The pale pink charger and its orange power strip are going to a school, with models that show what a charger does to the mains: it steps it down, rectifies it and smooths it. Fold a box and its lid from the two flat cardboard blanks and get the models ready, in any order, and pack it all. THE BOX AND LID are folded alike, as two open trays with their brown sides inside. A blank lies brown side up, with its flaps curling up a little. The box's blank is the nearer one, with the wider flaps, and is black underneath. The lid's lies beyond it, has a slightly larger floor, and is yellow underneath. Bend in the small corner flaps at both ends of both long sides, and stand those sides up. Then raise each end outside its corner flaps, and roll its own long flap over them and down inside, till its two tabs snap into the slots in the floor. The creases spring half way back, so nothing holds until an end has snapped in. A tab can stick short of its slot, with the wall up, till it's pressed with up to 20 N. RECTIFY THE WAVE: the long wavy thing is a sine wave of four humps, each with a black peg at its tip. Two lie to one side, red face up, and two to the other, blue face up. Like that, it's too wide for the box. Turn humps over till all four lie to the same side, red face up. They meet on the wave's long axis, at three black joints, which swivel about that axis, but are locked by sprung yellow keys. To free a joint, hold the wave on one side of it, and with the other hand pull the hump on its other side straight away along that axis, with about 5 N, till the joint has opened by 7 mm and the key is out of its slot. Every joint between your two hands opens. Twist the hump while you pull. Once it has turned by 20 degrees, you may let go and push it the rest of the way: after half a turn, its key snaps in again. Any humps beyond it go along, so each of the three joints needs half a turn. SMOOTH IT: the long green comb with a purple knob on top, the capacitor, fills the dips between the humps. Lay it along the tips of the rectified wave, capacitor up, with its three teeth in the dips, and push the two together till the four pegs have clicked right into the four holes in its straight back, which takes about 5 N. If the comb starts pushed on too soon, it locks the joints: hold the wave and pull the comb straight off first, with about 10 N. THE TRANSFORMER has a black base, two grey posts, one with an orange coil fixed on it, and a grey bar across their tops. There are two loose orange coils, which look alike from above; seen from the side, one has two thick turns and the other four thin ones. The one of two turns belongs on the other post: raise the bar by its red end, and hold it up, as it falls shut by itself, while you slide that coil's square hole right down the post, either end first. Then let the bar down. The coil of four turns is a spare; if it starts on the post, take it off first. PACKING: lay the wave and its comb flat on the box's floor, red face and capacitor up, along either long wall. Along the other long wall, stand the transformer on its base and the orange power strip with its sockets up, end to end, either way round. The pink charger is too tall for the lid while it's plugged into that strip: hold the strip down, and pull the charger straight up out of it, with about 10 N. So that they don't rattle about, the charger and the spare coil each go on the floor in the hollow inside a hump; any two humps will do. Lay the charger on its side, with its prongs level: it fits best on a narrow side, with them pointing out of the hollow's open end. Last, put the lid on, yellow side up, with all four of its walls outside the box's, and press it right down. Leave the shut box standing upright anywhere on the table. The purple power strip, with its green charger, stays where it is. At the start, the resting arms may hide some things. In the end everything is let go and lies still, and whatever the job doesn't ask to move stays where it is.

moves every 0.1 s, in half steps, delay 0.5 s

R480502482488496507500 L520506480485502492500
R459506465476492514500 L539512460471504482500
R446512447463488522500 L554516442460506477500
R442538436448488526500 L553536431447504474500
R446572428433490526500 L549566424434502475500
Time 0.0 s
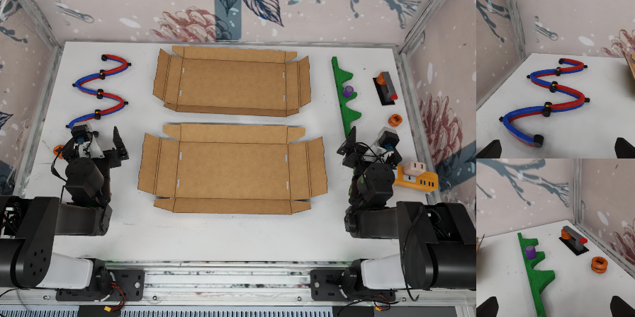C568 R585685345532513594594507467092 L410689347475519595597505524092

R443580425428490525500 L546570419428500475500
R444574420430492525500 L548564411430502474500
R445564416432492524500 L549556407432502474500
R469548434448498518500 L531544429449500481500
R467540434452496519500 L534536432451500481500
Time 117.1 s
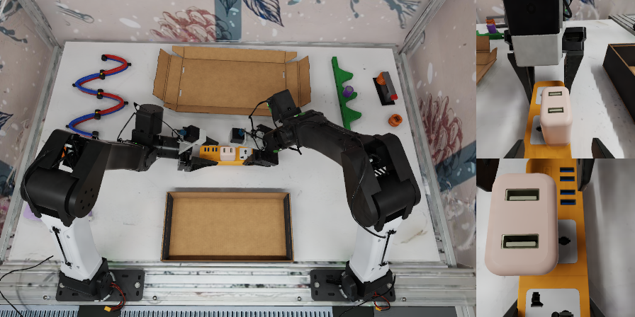C568 R505711339438579499499500600048 L488701337596526500499502400054

L517512504
L513512505
L507512504
L503512503
L501512502
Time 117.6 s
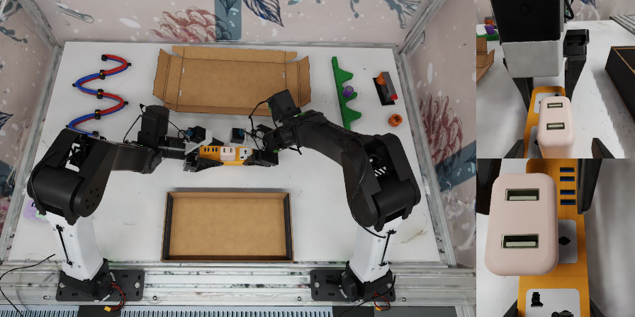C568 R505711339438579499499500600048 L491701337597526500499502400054

L501512502
L501512502
L501512502
L501512502
L501512502
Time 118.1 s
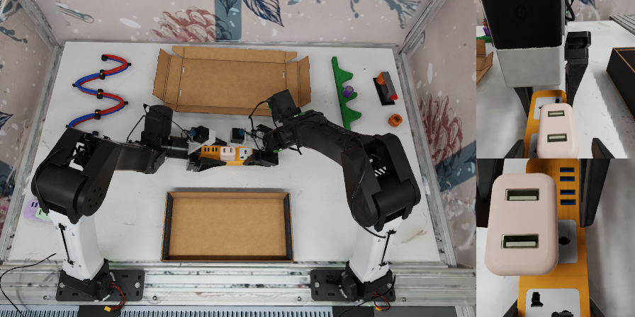C568 R505711339438579499499500600048 L493701337597526500499503400054

L501512502
L501510502
L502506500
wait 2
L500500500500500500460
L500500500500500500460
L500500500500500500465
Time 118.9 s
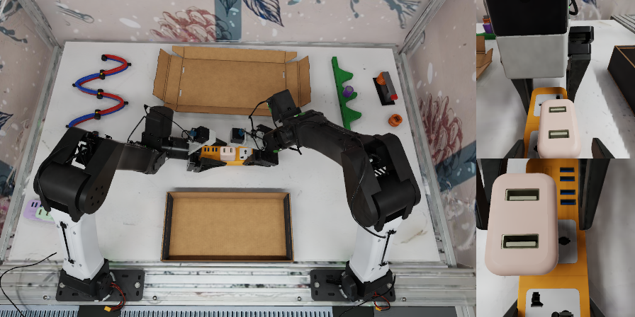C568 R505711339438579499499500600048 L493703337597526500500501400054

L500502502500498500475
L500502502500498500475
L500502502500498500475
L498500501501500494490
L498498501502500486490
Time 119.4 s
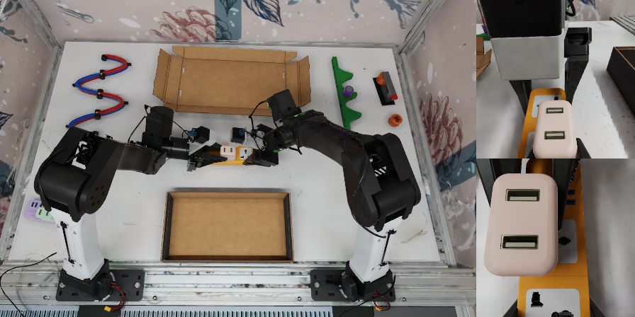C568 R505711340438579500500500600048 L493703337597526499499501400026

L498498501503500482490
R496500499 L496498499503498482490
R495500497 L494498499502498484490
R495500497 L494498500502498486490
R495500497 L494500500499498487490
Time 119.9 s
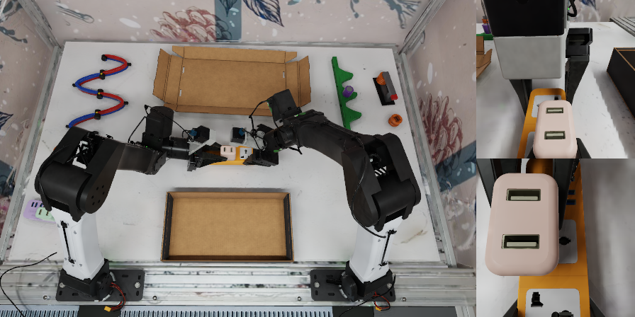C568 R505711340438579500500500600048 L493703337597524499499500400026

R495500497 L494502499499498487490
R495500497 L494502499499496489490
R495500497 L494502499499496489490
R495500497 L494502500499496489490
R495500497 L494502499497496489490
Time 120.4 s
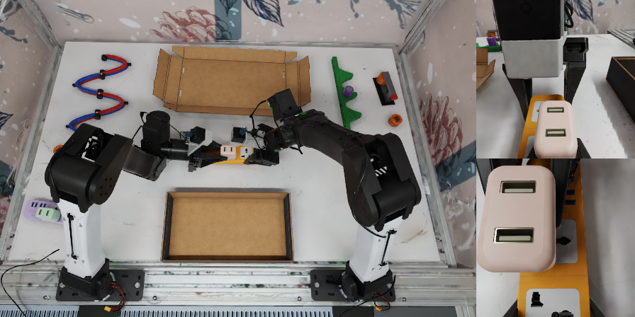C568 R505711340438579500500499600048 L494702337599515499499501400026

R495500497 L496502501496496491490
R495500497 L498504501496494493490
R495500497 L497504503493494494490
R495500497 L499504504493494496490
R495500497 L499498504492494500490
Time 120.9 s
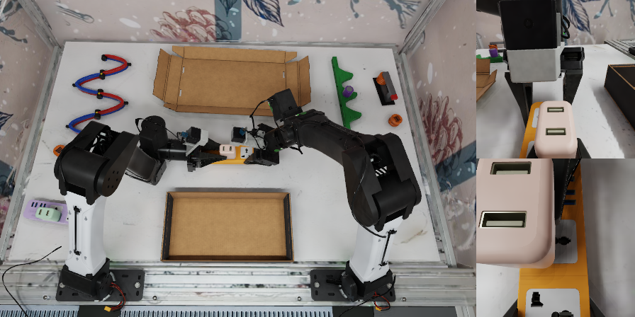C568 R505711340438579500500499600048 L493700337600506498498503400026

R497500497 L500492502493496502490
R497500497 L500488502495496505490
R497500497 L500484502495496505490
R497500497 L502476500497498505490
L502466499500498506490
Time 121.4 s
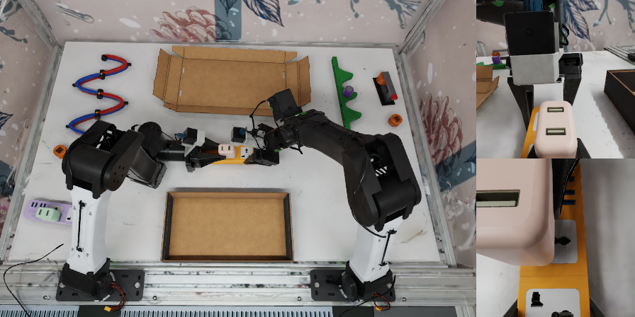C568 R505711340438579500500500600048 L493699337600501499499503400026

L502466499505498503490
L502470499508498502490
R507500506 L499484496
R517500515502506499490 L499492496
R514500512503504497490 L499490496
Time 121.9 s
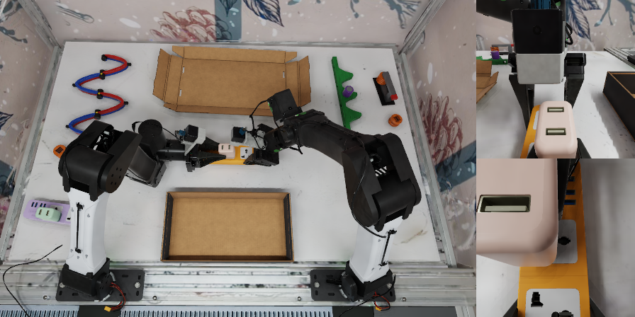C568 R505711340438579500501501600048 L493699338600504499499498400026

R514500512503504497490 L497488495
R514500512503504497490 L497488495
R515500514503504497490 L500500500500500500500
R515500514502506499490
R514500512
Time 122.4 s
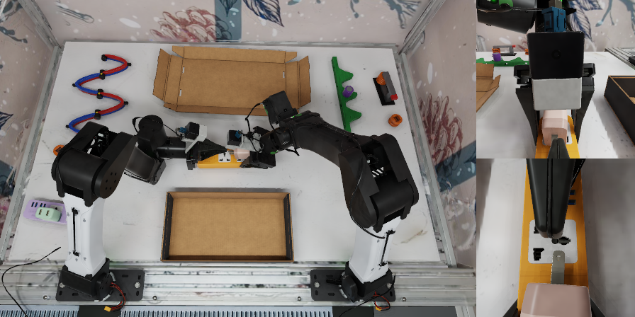C568 R503711337438578497498502600048 L493696338600505500500499400000

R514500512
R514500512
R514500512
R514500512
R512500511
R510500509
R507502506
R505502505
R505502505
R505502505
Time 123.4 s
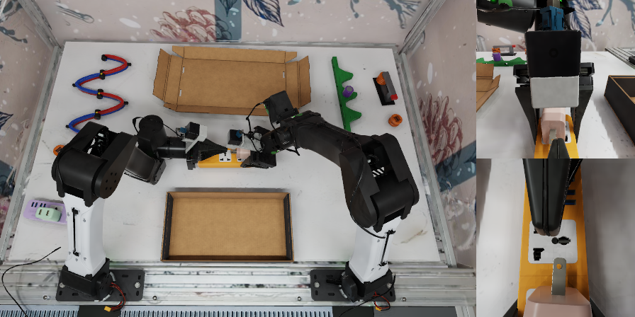C568 R503711338437578497498502600048 L493697338600505500500499400000

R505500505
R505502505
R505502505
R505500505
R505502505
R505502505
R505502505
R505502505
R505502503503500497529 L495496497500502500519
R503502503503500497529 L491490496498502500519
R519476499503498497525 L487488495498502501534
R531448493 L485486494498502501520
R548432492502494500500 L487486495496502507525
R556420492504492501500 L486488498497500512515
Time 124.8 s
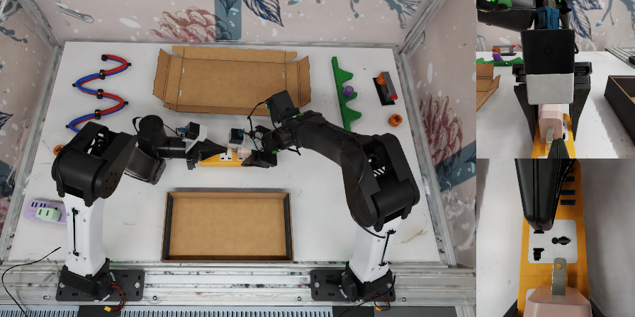C568 R504711338437578498499502600049 L493697338600505500500499400002

R565434488503490503500 L488492499497500518513
R570450483501488504500 L492498500498500524506
R566462478499486504500 L496502501497498526500
R567466480501486504500 L498500501499498529500
R567466482500486506500 L499502498498500531500
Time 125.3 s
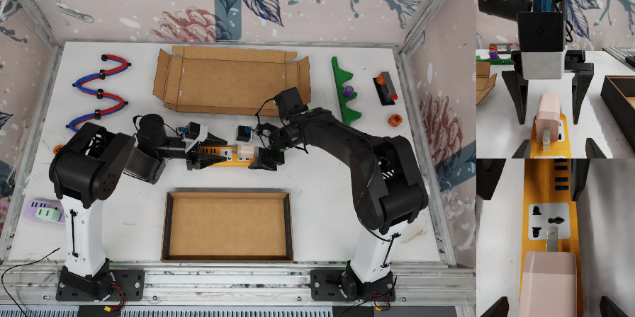C568 R510707339439579500502502600075 L493696337600507498498497400048

R569462487502488507500 L499500496498500532500
R572464494504492507500 L502498492500502533500
R568464499507492506500 L501496490500502533500
R560466499507492506500 L498496491498502531500
R542468498505492505500 L496496493500502525500
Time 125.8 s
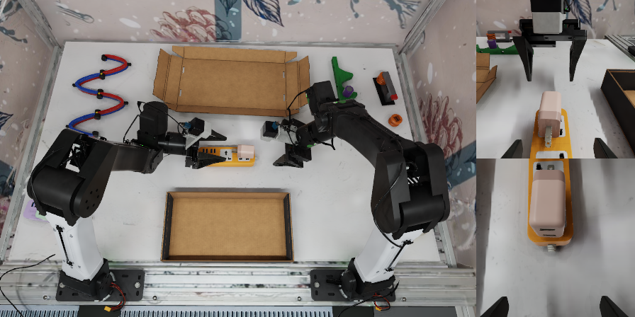C568 R527703339440580499502502600075 L493695338598520498499497400058

R516472494502490507500 L498492493499502529500
R496476491502490507500 L501486494501502535500
R488480491500490506500 L505482495502502540500
R487480493500492506500 L502482492501502544500
R487480493500494506500 L496494491498500547500
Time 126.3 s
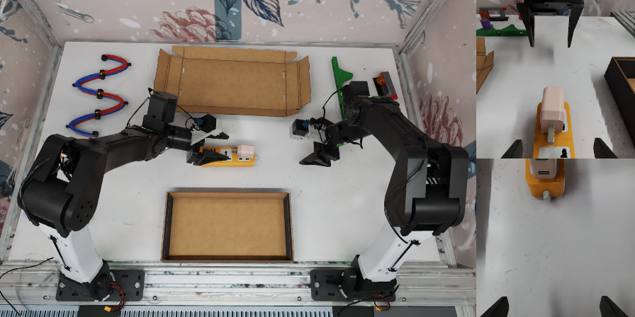C568 R544702340440580501504501600075 L494694338593537498499497400058

R487480495500494506500 L492502490495500550500
R487480495500494506500 L494500492498500549500
R487480495500494506500 L493502494498500547500
R487480495500494506500 L490512491494500538500
R487480495500494506500 L486520490492500531500
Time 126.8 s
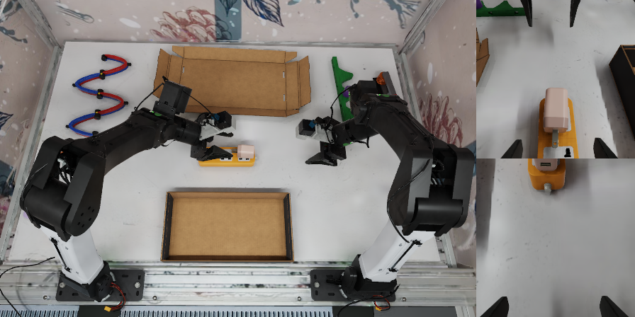C568 R546701340440580501502500600075 L497693340583556497498498400058

R487480495500494506500 L487518493494498525500
R488482497500496506500 L492510498497500520500
R490486498 L500500500500500516500
R495492497 L503498503500502516500
R497494497 L500502500497500512500
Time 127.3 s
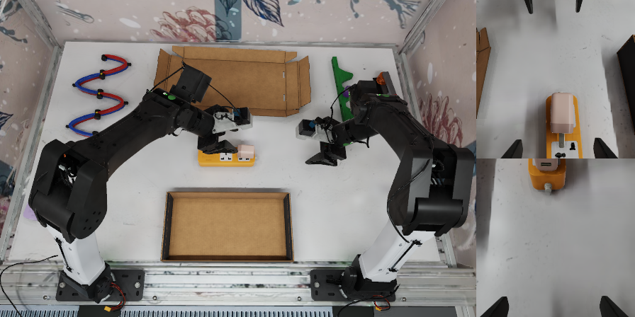C568 R546701340440580501502500600075 L500689341568574499497502400058

R498494500 L497506495496500509500
R496494499 L492510492494500507500
R498494500 L494510492495500505500
R498494500 L496508493495500503500
R498494500 L496506493
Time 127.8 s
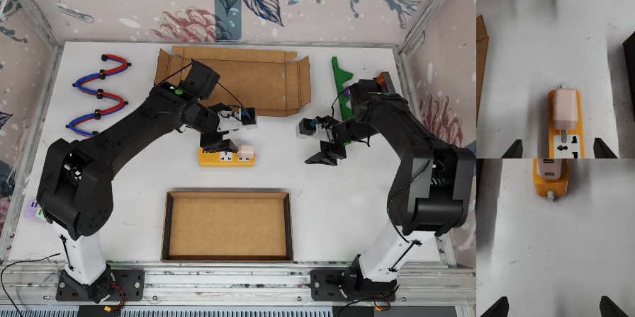C568 R545699340438579500501500600075 L500689342560580501498503400058

R498494500 L496506493
R498494500 L496506493
R498494500 L496506493
R498494500 L496506493
R498494500 L497506495
R498494500 L497506495
R498496501 L499504498
R500496502 L500504498
R500496502 L500504498
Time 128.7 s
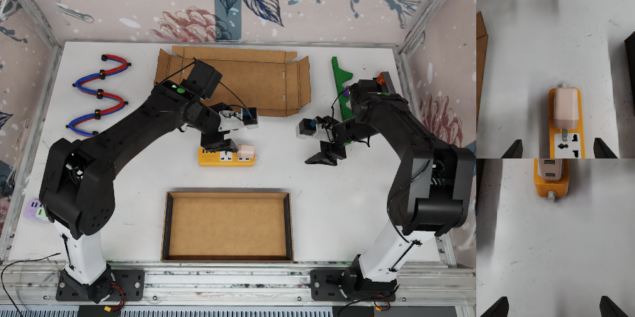C568 R545699339438579500500501600075 L500689342558581501498503400058

R500496502
R500496502
R500496502
R500496502
hold
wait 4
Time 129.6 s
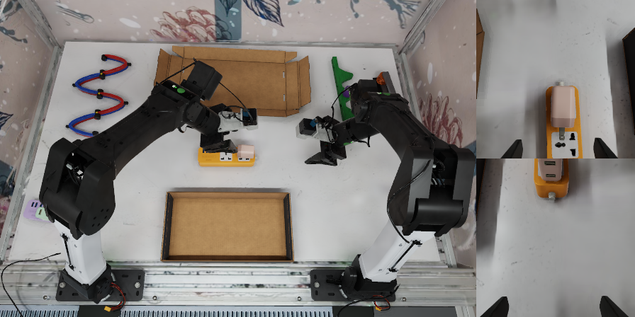C568 R545699339438578500500501600075 L499690341558582500498501400058

L510518501
L516534500500502500500
L519540499
L519542497
L515536498502500500500
L513532499
L508526502
L506524501500500502500
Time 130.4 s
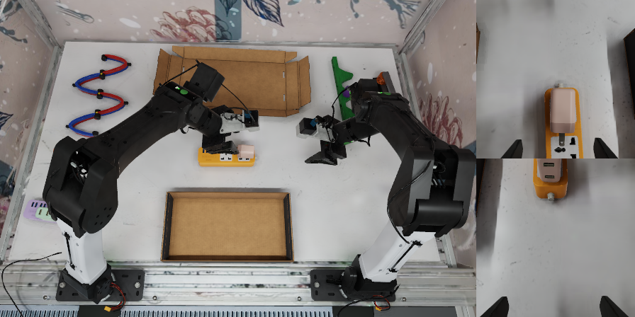C568 R545698340438578500500500600075 L501692341557582499497501400058

L506524501
L506524500
L510518501
L510516501
L506514501
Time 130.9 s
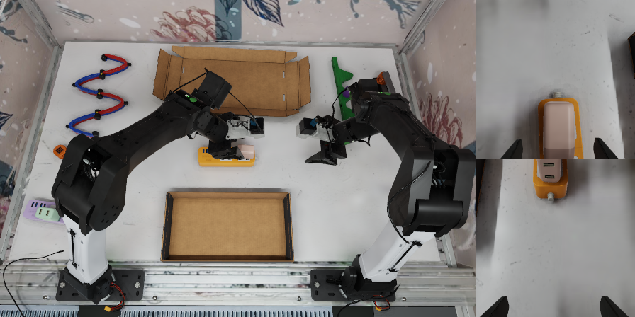C568 R545698340438578500500500600075 L504698340557582498495501400058

L500512502
L497512503
L496512501
L496512501
L496512501
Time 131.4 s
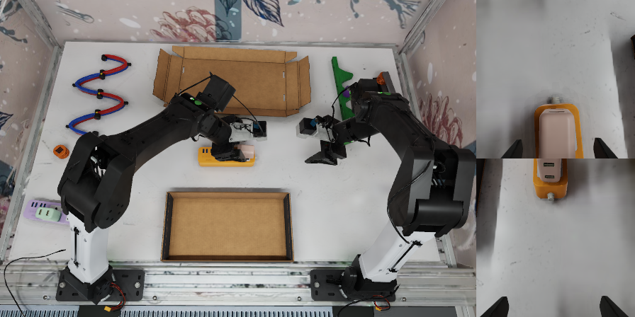C568 R545698340438578500500500600075 L506701339557582496494500400058

L496512501
L494512500
L494512500
L496510501
L496508501
L496508501
L496506501
L496506501
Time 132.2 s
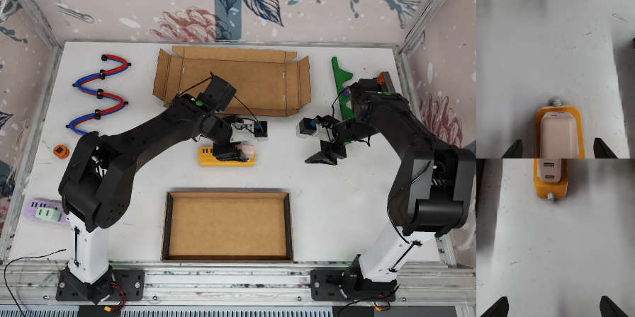C568 R545698340438578500500500600075 L506701339557582497494501400058

L496508499
L496508499
L496508501
L496506501
L496506501
L496506499
L494508499
L494512499
L492512498
L494510500
L493508502500500500460
L495506503500500500460
L495506503500500500461
L496506501500500500475
L495506503500500500475
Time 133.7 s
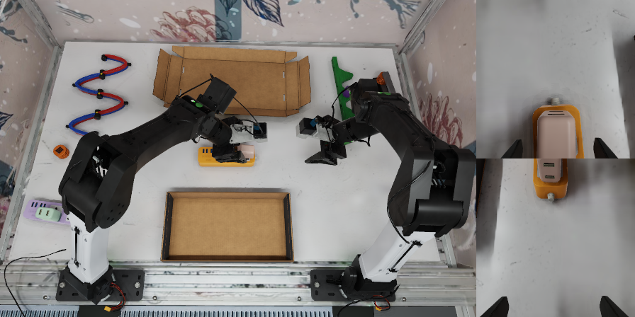C568 R545698340438578500500500600075 L506702339557582497494500400058

L495506503500500500475
L494476500
L492446500
L469442492502502499490
L446440486505502497490
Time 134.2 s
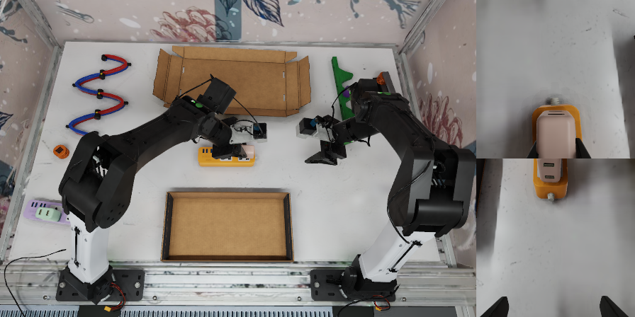C568 R545698340438578500500500600075 L506702339557582497494500400026

R481500501 L424450476505504495490
R462500503500502500500 L407458476505502495490
R449500507502504499500 L405466478506504493490
R446502509502506499500 L410472473504504493490
R450506508502508499500 L415472470504506493490
R454510509502508499500 L415472468504506493490
R471512509502508499500 L442472475504506491490
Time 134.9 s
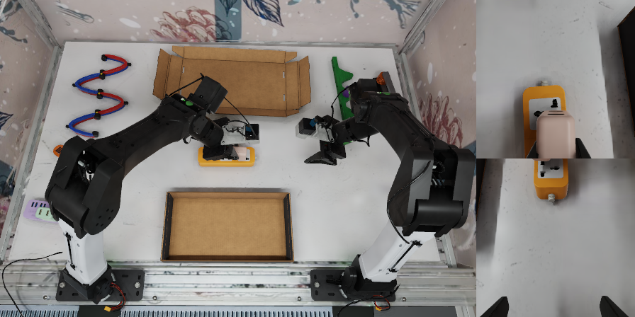C568 R544698339438578500500500600075 L498699336555583495494499400026

R470512511503506497500 L440474474504506493490
R466512510503506497500 L435476471504506493490
R457512507501506496500 L418478465502506492490
R469514507501506496500 L440476470502504492490
R473516510501506496500 L442476469502506492490
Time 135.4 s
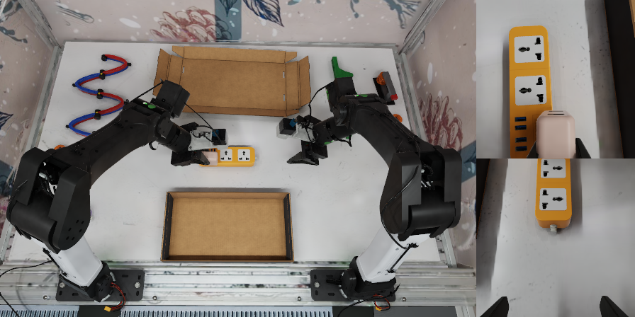C568 R532698339437578499499500600075 L480698332555584496495498400026

R470520511501506494500 L439478464502508492490
R460522510501504494500 L423480455500506494490
R469522509501504494500 L441480466500504494490
R469520509499504496500 L443480463500506494490
R468522510499504496500 L441480458500508492490
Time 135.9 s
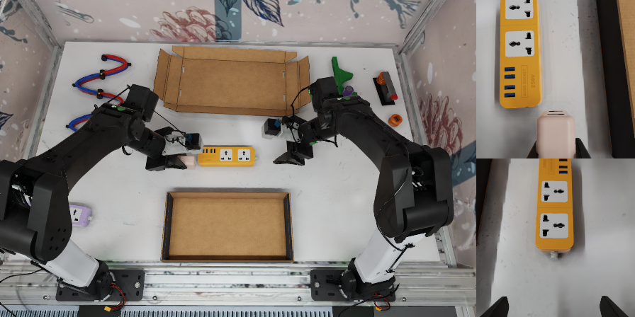C568 R524698339437577499498500600075 L466697329555583496495498400026

R459522508 L426480452500506492490
R468522510 L415480453500504494490
R485518517501504494500 L419480452499506496490
R500518523503506495500 L422484449499506496490
R504518524503506495500 L450486454499508496490
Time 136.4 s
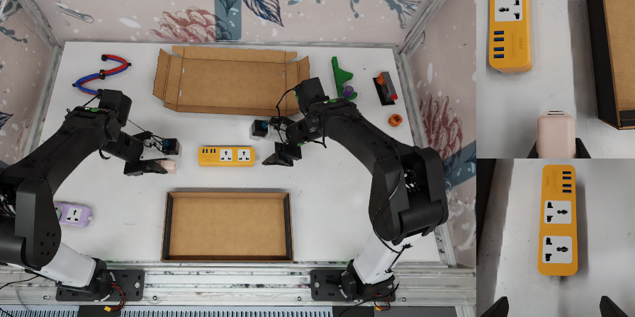C568 R516698337437577498497500600075 L454697325555583495495498400026

R505522520501506494500 L447492456497506497490
R507522520501506494500 L440498460495504497490
R507520520503506497500 L443500463495502497490
R505520520503504497500 L450518471495500497490
R505520520503504497500 L465530475497502497490
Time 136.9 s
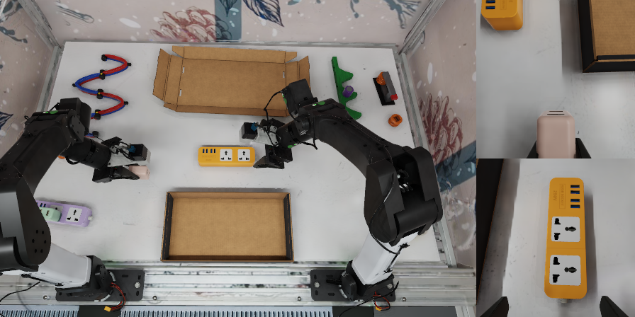C568 R511698336437577496495501600075 L436697321556583497497498400026

R506522518501504496500 L479526476
R506522518501504496500 L487530480
R505520520501504496500 L495530486
R505520520501504496500 L497532487496500499490
R505520520503504497500 L499524487
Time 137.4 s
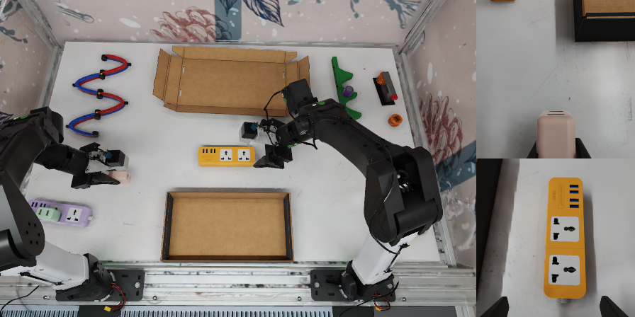C568 R511698336437577496496501600075 L425698318557582498498499400026

R506520518503504497500 L499518489
R506520518503504497500 L499516489
R506520518501504496500 L499518487
R506520518501504496500 L502514486
R506520518501504496500 L501512490499498498490
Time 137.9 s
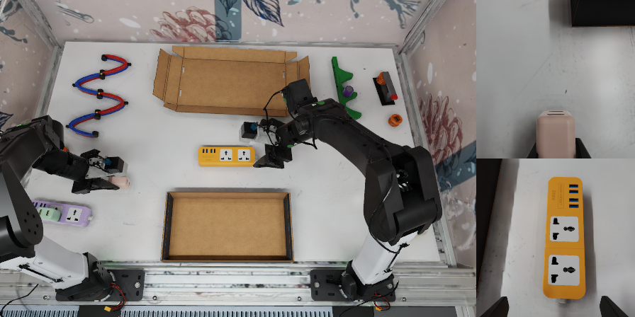C568 R511698336437577496496501600075 L423705317557582497497498400026

R506520518503504497500 L500510494
R506520518503504497500 L500512494500498498490
R506516516503504497500 L500508492
R506514516503504497500 L502502490
R507514514501504496500 L503500488
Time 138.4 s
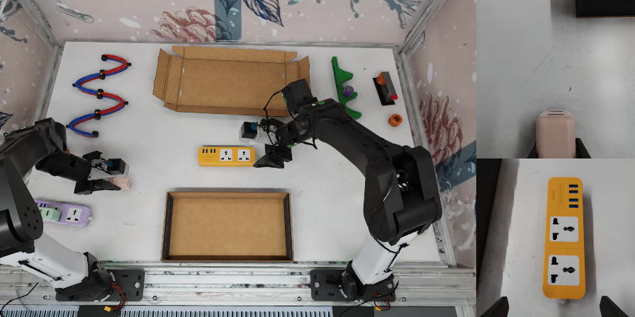C568 R511698336437577496496501600075 L423708318557582498497499400026

R507514514501504496500 L503500488
R507514514501504496500 L503500488
R507514514503504497500 L503500488
R507512514503504497500 L503500488
R507510512503504497500 L503500488
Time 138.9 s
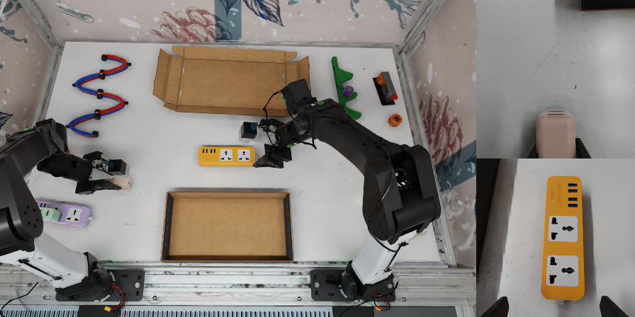C568 R510699336437577496496501600075 L423710319556583500497501400026

R505510512 L503498488
R506510510 L501500488
R506510510 L501500490
R506510510 L501500490
R506510508 L501500490
R506510510 L500500492
R504508507 L500500492
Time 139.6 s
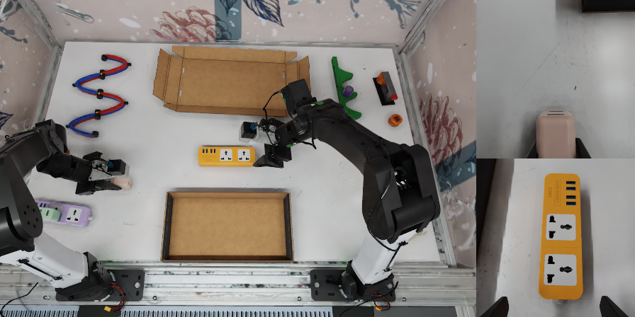C568 R511699337437578497496501600075 L423710319557582500498501400026

R503508505 L500500492
R503506505 L500500492
R503506505 L500500492
R503506505 L500500492
R503506505 L500500492
R503506505 L500500492
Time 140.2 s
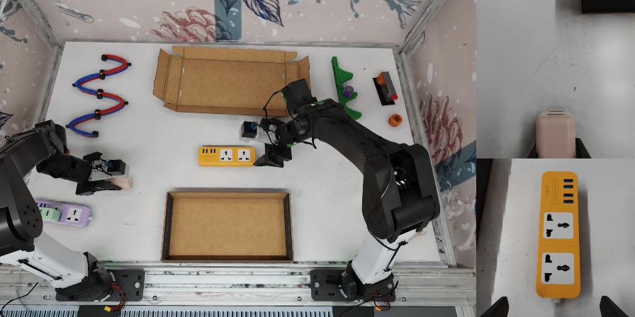C568 R511700338438578498497500600075 L423710318558582500499501400026

R503506503 L500500492
R501504502 L500500492
L500500492
L499500496
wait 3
R489520501
R483534504499502498500
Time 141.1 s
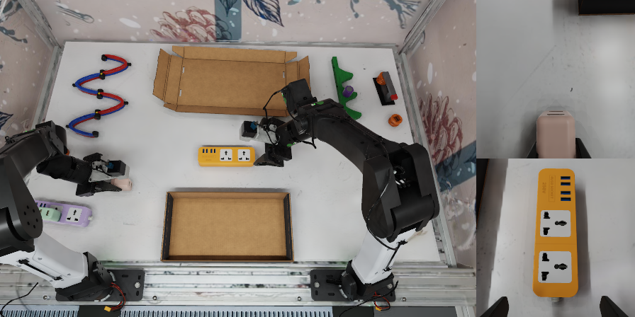C568 R511700338438579499498500600075 L423710318558582499498500400026

R481538503
R478536498
R477528494
R477526492
R484522492
R485520492
